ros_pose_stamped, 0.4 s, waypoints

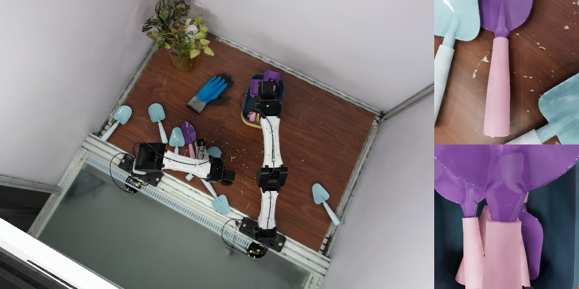R 479 -61 165, 36 7 -93, 18 -98 0, 23. L 151 83 93, 27 44 -85, 62 -76 -20, 47. Camera -36 -100 1482, 20 10 -97, 46 -89 0
right_pose: {position: {x: 0.4788, y: -0.0614, z: 0.1647}, orientation: {x: -0.978, y: -0.087, z: -0.188, w: 0.017}}
right_gripper: {position: 0.0228}
left_pose: {position: {x: 0.1513, y: 0.0834, z: 0.0934}, orientation: {x: -0.914, y: -0.302, z: -0.204, w: 0.176}}
left_gripper: {position: 0.0469}

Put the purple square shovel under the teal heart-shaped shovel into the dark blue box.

right_pose: {position: {x: 0.4787, y: -0.0614, z: 0.1645}, orientation: {x: -0.978, y: -0.088, z: -0.187, w: 0.016}}
right_gripper: {position: 0.0166}
left_pose: {position: {x: 0.1499, y: 0.0892, z: 0.0973}, orientation: {x: -0.913, y: -0.298, z: -0.209, w: 0.185}}
left_gripper: {position: 0.0472}
